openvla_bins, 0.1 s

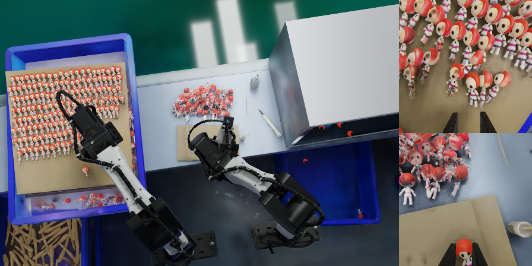R 76 23 1413, 12 -39 91, 98 22 -4, 17. L -288 19 1291, -19 -4 98, 81 -57 14, 22. Camera 1413, 0 -23 -97

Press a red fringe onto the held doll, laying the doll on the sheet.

128 128 128 127 128 127 42 128 128 128 128 127 128 60
